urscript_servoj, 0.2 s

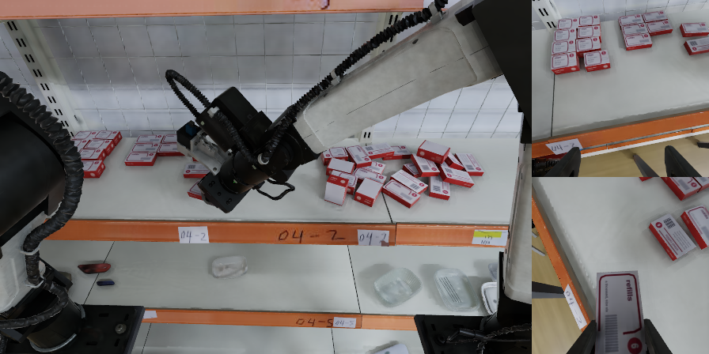R joints 64 108 66 -7 5 0, 228 118 68, 37 55 -75, 87 -50 7, 36. L joints 73 56 38 -65 49 79, 164 415 137, 74 -14 -65, -17 -99 1, 68. Camera -178 -6 473, 74 5 -67, 4 -100 -3
servoj([1.1107, 1.8912, 1.1555, -0.1144, 0.0951, -0.0007]) # right
rq_move(157) # right
servoj([1.2700, 0.9727, 0.6684, -1.1286, 0.8516, 1.3791]) # left
rq_move(70) # left

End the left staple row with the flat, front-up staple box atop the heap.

servoj([1.1587, 2.1048, 1.4173, -0.0751, 0.0346, -0.1055]) # right
rq_move(196) # right
rq_move(68) # left
